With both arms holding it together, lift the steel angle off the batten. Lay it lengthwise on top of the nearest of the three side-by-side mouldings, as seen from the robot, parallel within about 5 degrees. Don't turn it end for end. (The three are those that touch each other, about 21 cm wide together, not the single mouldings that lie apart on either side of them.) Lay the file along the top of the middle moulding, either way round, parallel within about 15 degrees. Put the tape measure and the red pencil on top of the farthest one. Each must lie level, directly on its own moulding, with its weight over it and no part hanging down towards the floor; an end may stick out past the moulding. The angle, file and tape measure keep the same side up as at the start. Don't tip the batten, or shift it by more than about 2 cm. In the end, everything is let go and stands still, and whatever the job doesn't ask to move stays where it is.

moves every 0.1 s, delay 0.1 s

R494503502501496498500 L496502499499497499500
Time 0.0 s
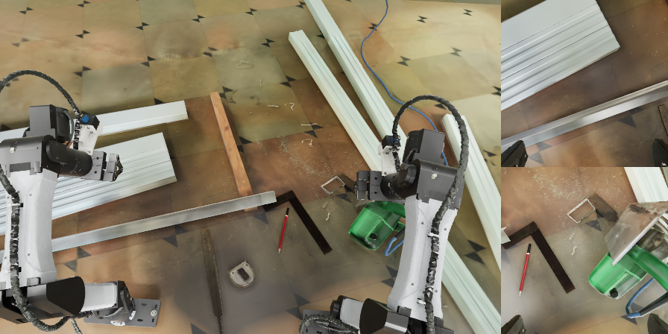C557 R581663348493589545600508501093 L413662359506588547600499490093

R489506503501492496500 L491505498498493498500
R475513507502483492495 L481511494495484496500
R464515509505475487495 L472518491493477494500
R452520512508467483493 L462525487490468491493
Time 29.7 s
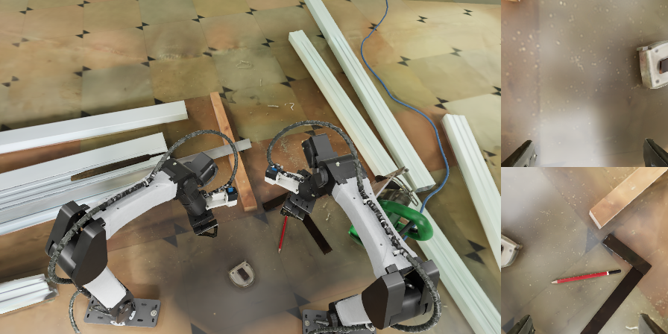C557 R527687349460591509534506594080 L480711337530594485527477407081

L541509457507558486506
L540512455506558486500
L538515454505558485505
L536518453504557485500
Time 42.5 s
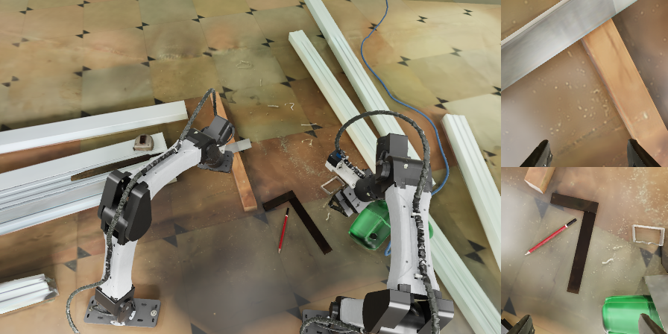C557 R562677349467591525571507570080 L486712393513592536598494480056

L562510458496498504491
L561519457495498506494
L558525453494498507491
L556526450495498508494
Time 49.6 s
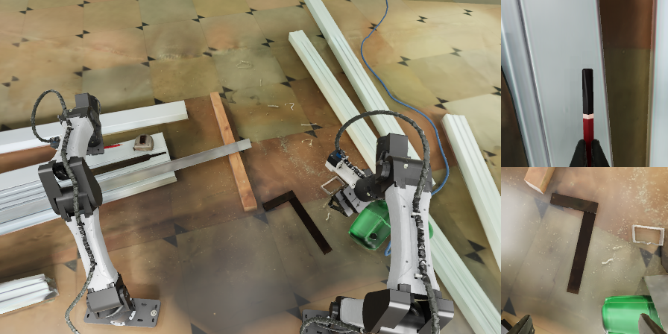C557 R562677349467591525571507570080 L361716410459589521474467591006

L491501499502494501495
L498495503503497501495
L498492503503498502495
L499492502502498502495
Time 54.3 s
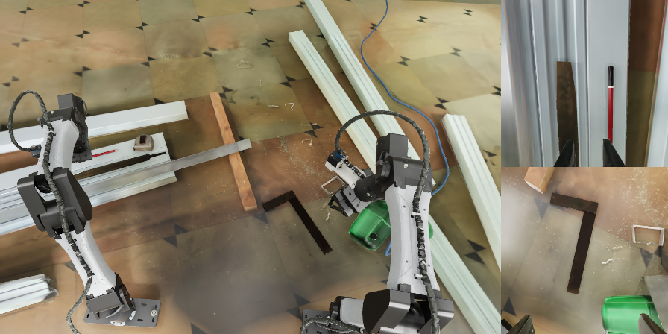C557 R562677349467591525571507570080 L364701393457589517467467589022

L502492502
L502491502
L501491502
L501492502
L501495502
L501497502
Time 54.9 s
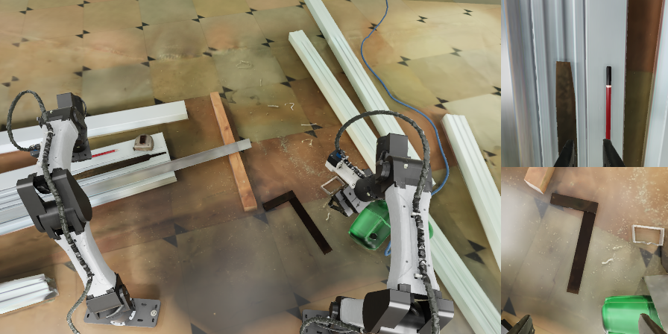C557 R562677349467591525571507570080 L364700393457589518467466588022

L501498502
L501499502
L500499502
L500499502
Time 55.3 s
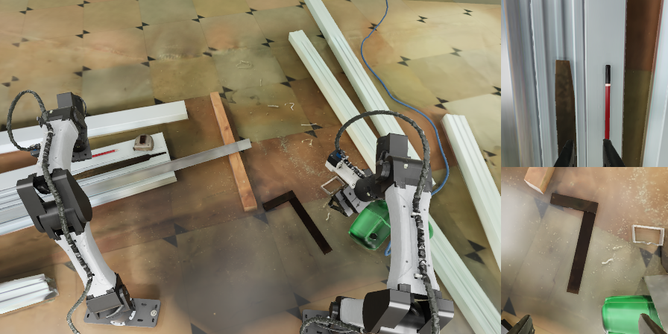C557 R562677349467591525571507570080 L364700393457589518467466588022

L499499501
hold
hold
hold
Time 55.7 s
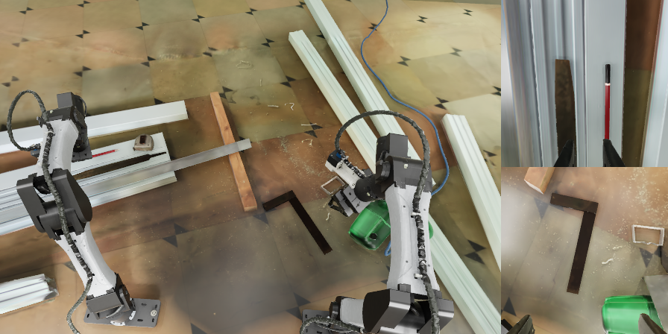C557 R562677349467591525571507570080 L364700393457589519467466588022

hold
hold
hold
hold
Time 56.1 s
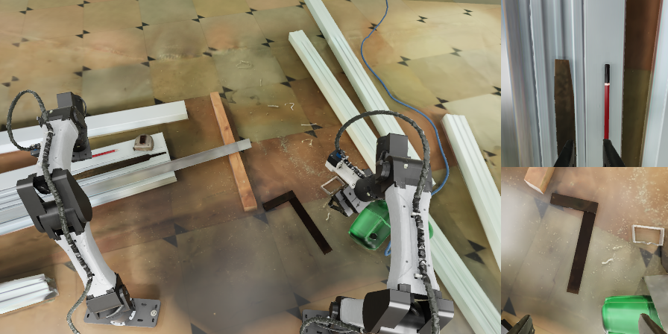C557 R562677349467591525571507570080 L364699393457589519467466588022

done
